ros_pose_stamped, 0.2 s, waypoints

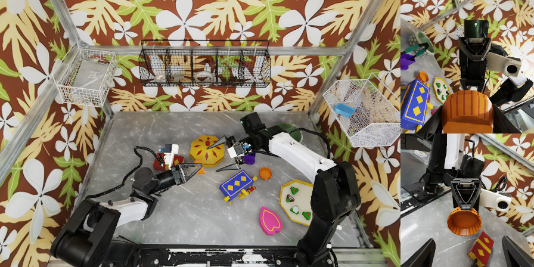R 277 11 253, -33 93 -18, 80 38 47, 77. L 258 68 233, 34 -93 14, -47 -5 88, 55. Camera -117 59 888, 63 0 -78, 0 -100 0
right_pose: {position: {x: 0.2771, y: 0.0107, z: 0.2528}, orientation: {x: -0.274, y: -0.718, z: -0.487, w: 0.415}}
right_gripper: {position: 0.0772}
left_pose: {position: {x: 0.2577, y: 0.0676, z: 0.2334}, orientation: {x: 0.656, y: -0.040, z: 0.304, w: 0.689}}
left_gripper: {position: 0.0550}

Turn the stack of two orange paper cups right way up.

right_pose: {position: {x: 0.2782, y: 0.0109, z: 0.2509}, orientation: {x: -0.274, y: -0.719, z: -0.486, w: 0.415}}
right_gripper: {position: 0.0777}
left_pose: {position: {x: 0.2566, y: 0.0684, z: 0.2421}, orientation: {x: 0.648, y: -0.051, z: 0.316, w: 0.692}}
left_gripper: {position: 0.0502}
